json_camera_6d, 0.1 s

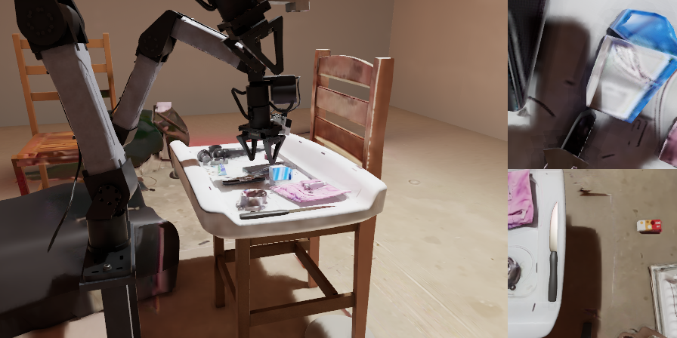R 20 -170 660, 47 80 38, 29 27 -92, 92. L 22 -30 1093, 7 94 33, 73 18 -67, 69. Camera 345, -1 -96 -28
{"right": {"position": [0.020, -0.170, 0.660], "rotation": [0.834, -0.541, 0.104, 0.289, 0.269, -0.919], "gripper": 0.092}, "left": {"position": [0.022, -0.030, 1.093], "rotation": [0.685, -0.287, 0.670, 0.725, 0.176, -0.666], "gripper": 0.069}}

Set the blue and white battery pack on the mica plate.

{"right": {"position": [0.020, -0.170, 0.660], "rotation": [0.834, -0.542, 0.103, 0.288, 0.270, -0.919], "gripper": 0.092}, "left": {"position": [0.046, -0.041, 1.099], "rotation": [0.821, -0.304, 0.484, 0.554, 0.217, -0.804], "gripper": 0.063}}
